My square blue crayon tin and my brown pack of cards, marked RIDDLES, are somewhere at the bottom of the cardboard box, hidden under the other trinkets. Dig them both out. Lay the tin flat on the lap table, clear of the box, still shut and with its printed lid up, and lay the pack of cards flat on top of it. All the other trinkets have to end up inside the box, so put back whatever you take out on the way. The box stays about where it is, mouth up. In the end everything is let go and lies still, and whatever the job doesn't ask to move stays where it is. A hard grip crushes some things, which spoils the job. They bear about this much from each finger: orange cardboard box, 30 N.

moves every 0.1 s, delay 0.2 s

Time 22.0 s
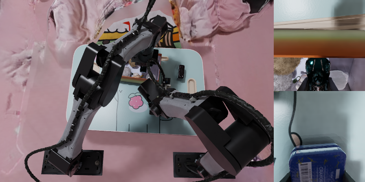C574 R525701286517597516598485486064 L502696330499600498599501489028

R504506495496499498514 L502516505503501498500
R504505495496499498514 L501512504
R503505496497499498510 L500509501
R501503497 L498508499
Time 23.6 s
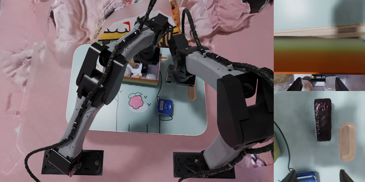C574 R539689315508600506598493481059 L504692334500600499599500489054

R505499512495495505489 L435467494499500507500
R499499500496496503490 L424498496499501510500
R497499495497497502495 L432513498501502510500
R497499497498498501500 L446512506505504508500
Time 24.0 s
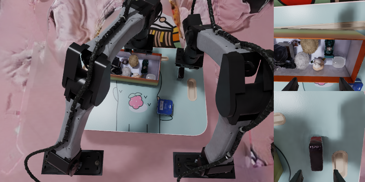C574 R545689328502600502599499484042 L493676334498600499600502491059

R498499499 L463502513509505504500
L472493517511505502500
R499499501 L485484516511505501500
R499499502 L494481514509504500500
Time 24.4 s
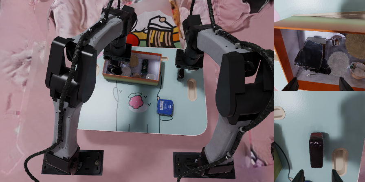C574 R544689326501600500599499485039 L473687331489599492599510492059

R499499502 L498480511508503500500
L499480508506502500500
L499480507506502500500
L499480506506501500500
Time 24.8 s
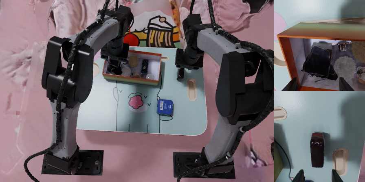C574 R544688327501600500599499486039 L471687333489599496599511489059

L499482506505501500500
L499488504503501500500
L499497501
L499502500
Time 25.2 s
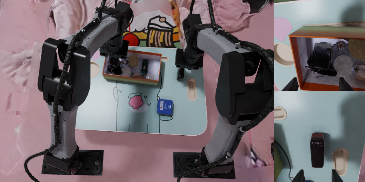C574 R544688326501600500599499486039 L471682335489599502599511489059

L499502499
L500502499
L500502499
L500502499
L500502499
L500502499
L500502499
L500502499
L500502500
R499511498 L499513500
R499522496 L499524501500499501500
R499531495 L499534500
R499537495 L499543498
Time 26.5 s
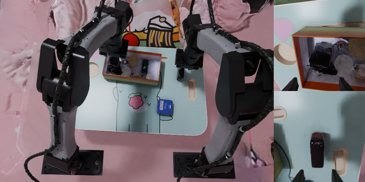C574 R544689326501600500599499486039 L471682335489599502599511488059

R499531499 L499540498
R498523502 L500532501
R498513503 L501520504
R498506503 L501513504
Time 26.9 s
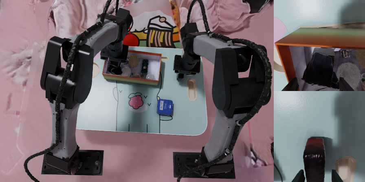C574 R544699324501600497599499486039 L470691334488599501599512488059

R499504501 L500510502
R499504499 L500510500
R499504499500500500495 L500510500499500501495
R499504499500500500495 L500510500499500501495
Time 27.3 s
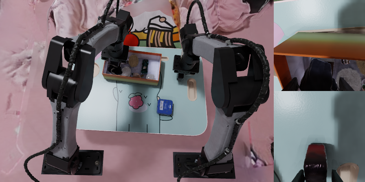C574 R544700326501600499599499486039 L471693335489599502599511488059

R499504499500499500489 L500509500499500501489
R499502500500500500489 L500506501500500500489
R499502500500500500489 L502492504501500500489
R499502499500500500489 L502480506501500500489
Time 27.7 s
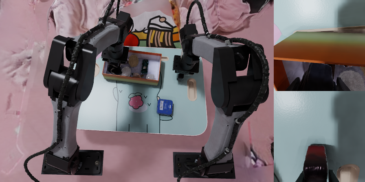C574 R544701326501600499599499486028 L470695335488599501599512488051

R499493500500500500489 L501456506501500500489
R499485502500500500490 L499435503500500500489
R499465502500500500491 L474435495499500500489
R499444505501500500492 L450438488499500500489
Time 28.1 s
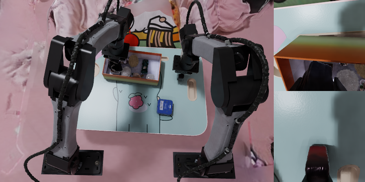C574 R544701326501600499599499486018 L471690338488599502599512488045

R491426508502500500495 L425453482499500501495
R484415511503500500495 L416470479499501501495
R463436510502500499505 L417484478498503501495
R447462505499500498500 L423489483500505500505
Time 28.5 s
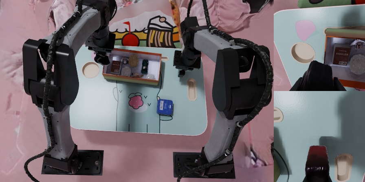C574 R542690328501600499599499487017 L455675337488599502599512492043

R438487501496501496500 L439488490502507500500
R438501502495503495500 L453485495504507500500
R455506503495505495500 L476484499504507500500
R470503503497506495500 L494485500504507499500
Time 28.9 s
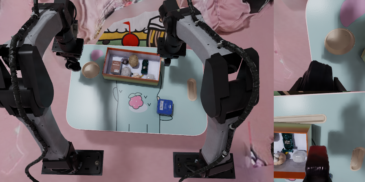C574 R523678333500600503600500492017 L429676330488599497599512495044

R490495502499506496500 L503486500504506499500
R502492502500506496500 L504487500504504499500
R508492501500505497500 L504487499504503499500
R508492502500504497500 L504486500504502499500
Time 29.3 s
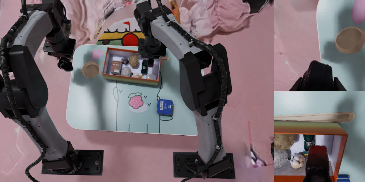C574 R510682333502600499600498491017 L424675330487599498599512491044

R507492503501503497500 L504488500503502499500
R507493503501502498500 L504492501
R506495502 L503499500
R505496501 L502502499
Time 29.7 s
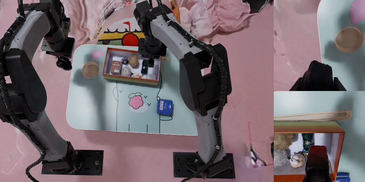C574 R510681333504600499599496489018 L424672330487599502599513489044

R504496502 L501502498
R502496502 L501502499
R501497502 L501502499
L500502498
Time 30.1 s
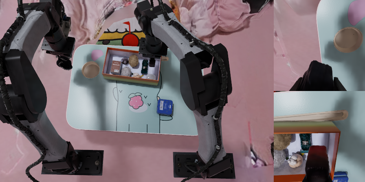C574 R511680333505600498599495488018 L425671331487599503599513489044

L500502499
L500502499
L500502499
L500502499
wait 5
R500509501
R501520502
R501536501
R501549499
R500553499
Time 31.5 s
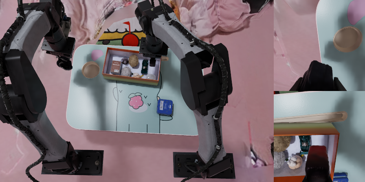C574 R512681334505600499599495487018 L425671330488599502599513489044

R499553499
R499544500
R499535500
R499525501
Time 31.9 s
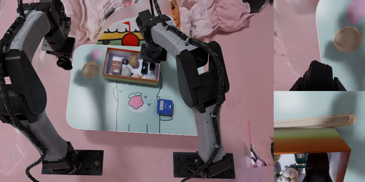C574 R512693333505600499599495487018 L425671330488599502599513489044

R499520499
R500518497
R500517496
R501517496498500499515
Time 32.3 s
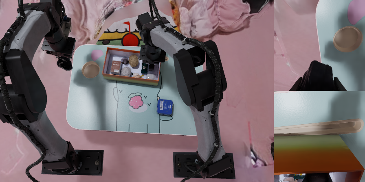C574 R512696335504600501599496487018 L425671330488599502599512489044

R500516496498500499515
R500516496498500499510
R501515496497500499500
R500499496
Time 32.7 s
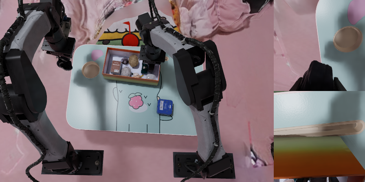C574 R511697335504600501599496487031 L425671330488599502599512489044

R499480498
R488453501
R478431502502500501500
R452439501506500504517
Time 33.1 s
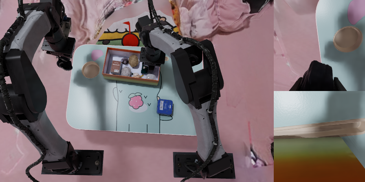C574 R512699334505600498599494487031 L425671330488599502599512489044

R430456493509500506517
R415475487511500508509
R411485489512501509500
R425488498512503509500
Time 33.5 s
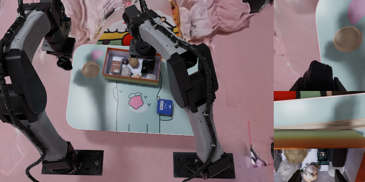C574 R498687335502600504599498488048 L425671330488599502599512489044

R440491506511505508500
R467496507506506505500
R487498507504505502500
R497496506503504501500
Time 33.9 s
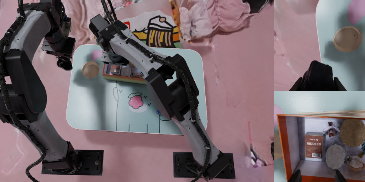C574 R474685331494599513599507491048 L425671330488599502599512489044

R498494506503503501500
R498494506503502501500
R498494505
R498495505
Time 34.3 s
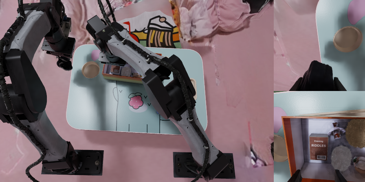C574 R472686331494599514599507488048 L425672330488599502599512489044

R497495504
R497495503
R498495502
R499497501
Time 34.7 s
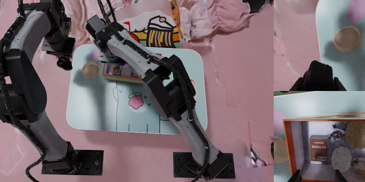C574 R472685332494599515599508487048 L425672330488599502599512489044

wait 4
R499508500
R499517500499500499500
R500531500
R502546498
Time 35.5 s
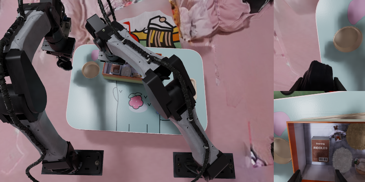C574 R472685333494598517599509487048 L425672330488599502599512489044

R503551496
R504549495498500498500
R503538497
R501529499
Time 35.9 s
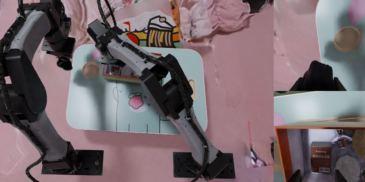C574 R471693333494598517599508487048 L425672330488599502599512489044

R501521500
R502518498
R504516496498500498500
R504516495497500498500
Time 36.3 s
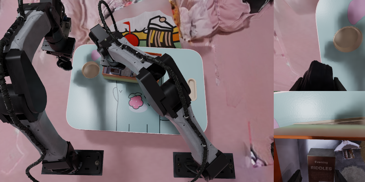C574 R471698334493598518599510487048 L425672330488599502599512489044

R504515495497500497495
R504515495497500497495
R503513495497500498489
R502510496497500499489
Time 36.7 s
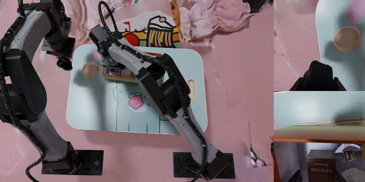C574 R471699334493598518599509487045 L425672330488599502599512489044

R499493499498500500489
R497481500499500500489
R497457501499500500489
R498434501499500501495
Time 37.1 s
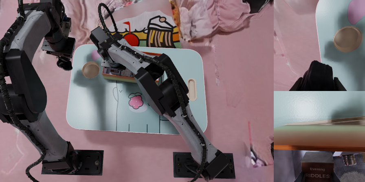C574 R472701334495598517599507487033 L425672330488599502599512489044

R499415501500500501495
R500404498500500501495
R514406484499499501505
R528414471
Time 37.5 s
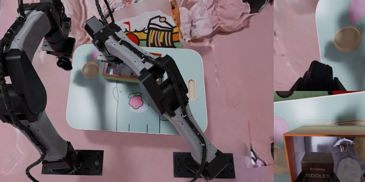C574 R469688336495598517599507487033 L425672330488599502599512489044

R549447451498499499500
R559467444
R561482446504499503500
R553485458509499507500
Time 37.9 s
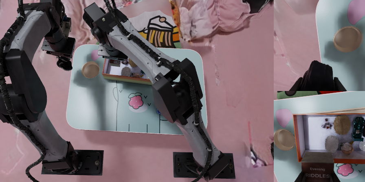C574 R479669326498599513599504486033 L425672330488599502599512489044

R547487464512498509500 L511501501
R546488465512497509500 L522503502
R546490464512497509500 L543507504500503501500
R548494462511497508500 L559510505500504502500
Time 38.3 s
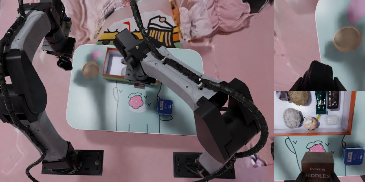C574 R502670306500599512599502485033 L426672330488599502599512488044

R542512467510497507500 L568512506501504502500
R537529472508496506500 L569512508502504503500
R521542486507496505500 L565509512503502503500
R508546499507496505500 L563505516504501504500
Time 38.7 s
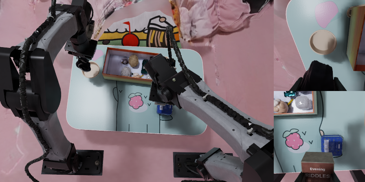C574 R520674290496598517599506484033 L446675330487599501597512478044

R495534511509496506500 L551501515505499503500
R491525517509496506500 L539499510504498503500
R491509517509497506500 L518497505502496502500
R492499515508497506500 L504496505502495502500
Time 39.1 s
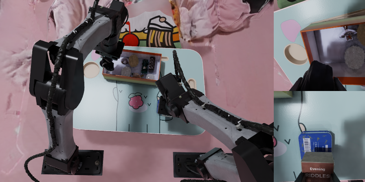C574 R526690284497599515599505485033 L468679334486599503595514471044

R494495510506498505500 L496495505501495502500
R496495506504498504500 L495495504501497502500
R497496503503498503500 L496495505502497502500
R498496502503498502500 L496495505502498502500
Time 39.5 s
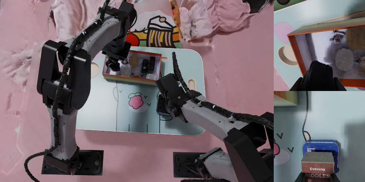C574 R525692288494598520599509486033 L472680334485599503595515473044

R498496501502498502500 L496496505502498501500
R498495502 L497497504
R498495503 L498499502
R499497502
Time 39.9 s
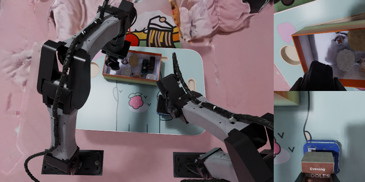C574 R525692288492597521599511488033 L471679334484599504595516474044

hold
hold
hold
R502506499497500498500 L502511499
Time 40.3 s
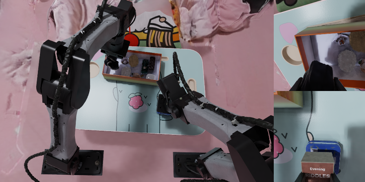C574 R524691288491597522599512489033 L471679335484599505595517475044

R505511498495501496500 L503523499
R505513498494501496500 L502539498
R504513500494500496500 L500552496
R501507503497500497500 L500552497
R499504504 L502545501
R499502503 L504532504503501499500
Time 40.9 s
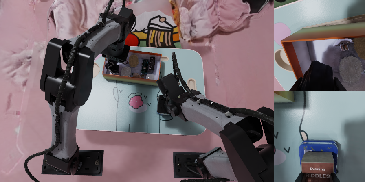C574 R526695287494598517599509488033 L470689334483599503595517475044

R499502503 L504524505503500499500
R500502502 L503515503
R500502502 L501510502
R500502502498500498524 L501506500
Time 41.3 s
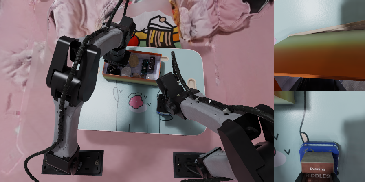C574 R525695288494598517599508488033 L470699335483599504595517475044

R500502501498500498524 L501504500
R500502500499500498515 L501504500501501500514
R502502498 L501504500501501500512
R503494497 L501504500501501500507
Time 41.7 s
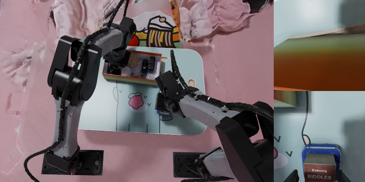C574 R525695289494598517599508488056 L471700335484599504595517476046

R503485498 L501504500
R506463500499500499537 L501495500
R509444503501500500537 L501485501
R526436504501500500520 L500464501
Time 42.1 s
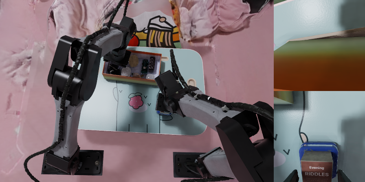C574 R525694288496599515599506488065 L471700336484599506596517476056

R544440499 L501443504
R547458491495499498500 L487428503501500500537
R538470486494496498500 L474419501501500500537
R518484486494494500500 L455423496501501500521
